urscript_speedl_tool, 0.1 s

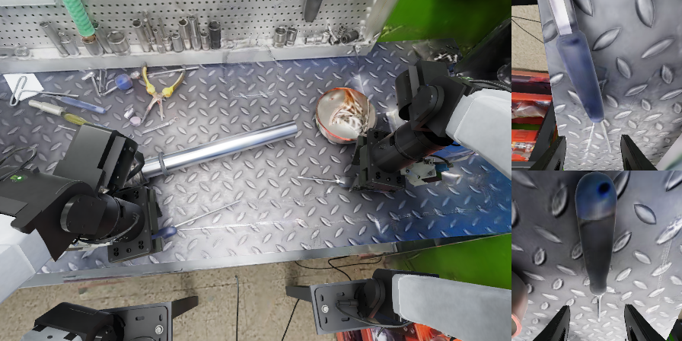R 225 497 196, -17 98 2, -12 0 -99, 51. L -149 495 86, 22 97 6, -24 -1 97, 51. Camera 552, 4 93 38, 100 -5 0

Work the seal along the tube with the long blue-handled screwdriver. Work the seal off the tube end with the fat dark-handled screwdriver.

speedl(in_tool([0.006, -0.005, 0.040, 0.00, 0.00, 0.00]), a=5) # right
rq_move(117) # right
speedl(in_tool([0.008, 0.003, 0.038, -0.05, -0.02, -0.01]), a=5) # left
rq_move(117) # left
